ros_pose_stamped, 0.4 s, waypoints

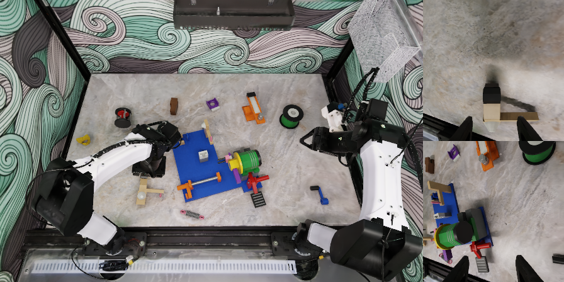R 270 -307 221, 42 41 -81, 0 -89 -45, 50. L 223 217 85, 4 32 -95, 3 -95 -32, 49. Camera -90 0 890, 48 -1 -88, 0 -100 1
right_pose: {position: {x: 0.2701, y: -0.3066, z: 0.2210}, orientation: {x: -0.950, y: 0.051, z: -0.208, w: 0.227}}
right_gripper: {position: 0.0497}
left_pose: {position: {x: 0.2226, y: 0.2169, z: 0.0853}, orientation: {x: -0.986, y: -0.010, z: -0.021, w: 0.163}}
left_gripper: {position: 0.0487}

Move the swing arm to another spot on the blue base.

right_gripper: {position: 0.0492}
left_pose: {position: {x: 0.2194, y: 0.2211, z: 0.0834}, orientation: {x: -0.985, y: -0.013, z: -0.012, w: 0.172}}
left_gripper: {position: 0.0498}
